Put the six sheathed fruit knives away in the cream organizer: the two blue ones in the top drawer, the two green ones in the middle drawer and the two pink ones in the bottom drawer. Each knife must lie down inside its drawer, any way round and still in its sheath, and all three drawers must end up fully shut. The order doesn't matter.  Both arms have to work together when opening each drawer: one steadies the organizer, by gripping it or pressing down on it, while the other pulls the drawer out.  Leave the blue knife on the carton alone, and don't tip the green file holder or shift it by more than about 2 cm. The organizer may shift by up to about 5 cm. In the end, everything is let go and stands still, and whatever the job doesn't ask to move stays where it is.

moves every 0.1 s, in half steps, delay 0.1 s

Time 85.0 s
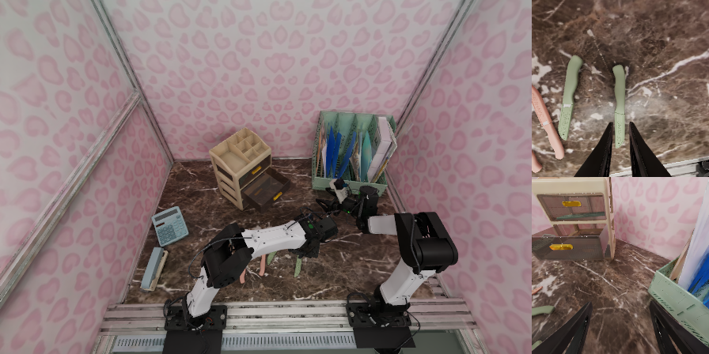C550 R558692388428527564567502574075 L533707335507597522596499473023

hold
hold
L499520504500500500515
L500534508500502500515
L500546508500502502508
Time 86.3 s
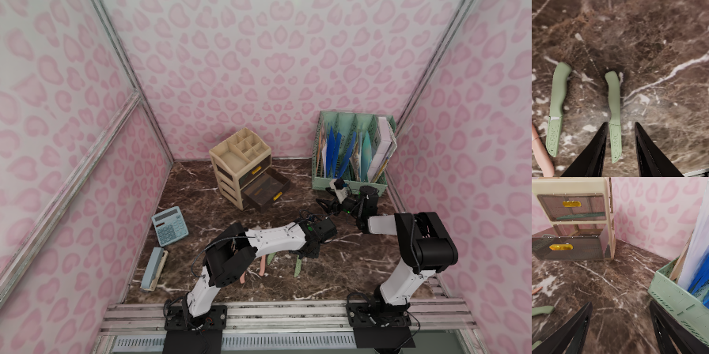C550 R558692388428527564567502574075 L535712337511596524596497471037

L486554501496500509500
L484548500494500510500
L484546500494498510500
L483546498494498510500
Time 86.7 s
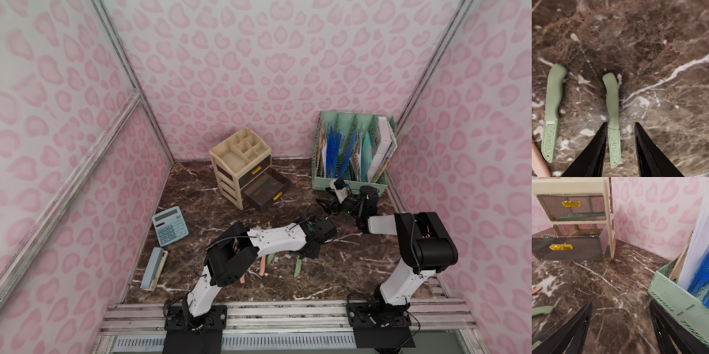C550 R558692388429527564567502574075 L536713337511596524595497470037

L483546498494498510500
L485540495495498507500
L489524496
L498506500
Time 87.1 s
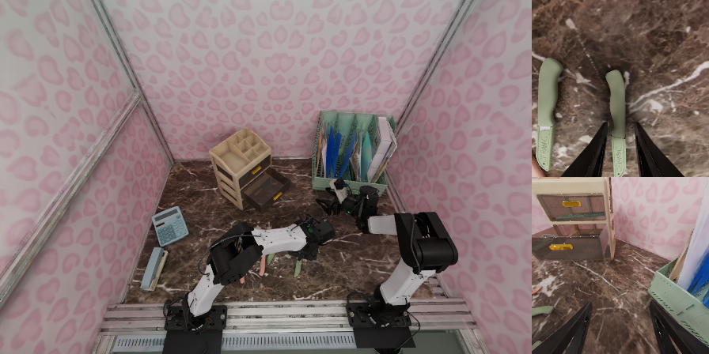C550 R558692388429527564567502574075 L533718337507597522596500471037

L504498501
L502496502
hold
hold
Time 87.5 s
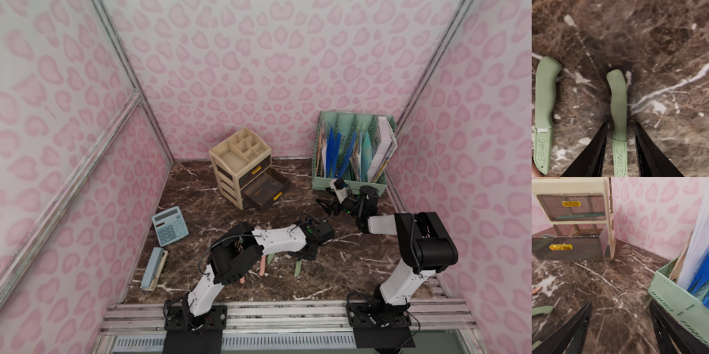C550 R558692388429527564567502574075 L533719337507597522596500471037

hold
L502498500500500500462
L500498500500500500462
L502498500500500500484
L502498500500500500484
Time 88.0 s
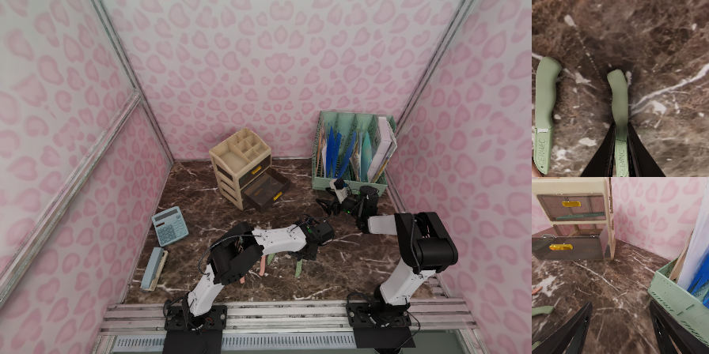C550 R558692388429527564567502574075 L533719337507597522596500471017

L502498500500500500484
L500470498
L499444496
L492416512502500500490
L485396526506500499490
L469380552512500499490
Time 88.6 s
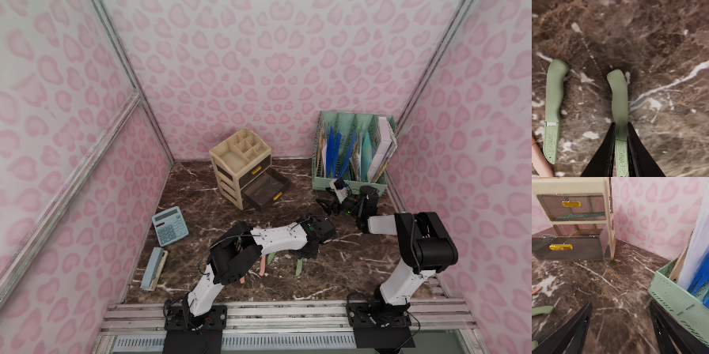C550 R558692388429527564567502574075 L533713338506597522596501472017

L456374571516502500490
L445374584519504504490
L442376587522504505490
L441376585522506507490
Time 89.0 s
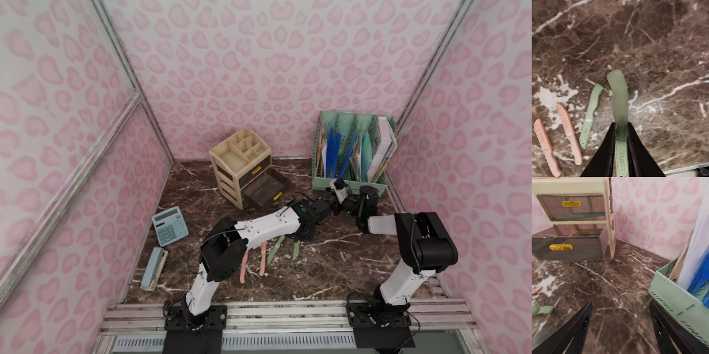C550 R558692388429527564567502574075 L529699349507596528596500474017

L441376583522506507490
L441374583522506507490
L439376583522506507490
L436388588523506511490
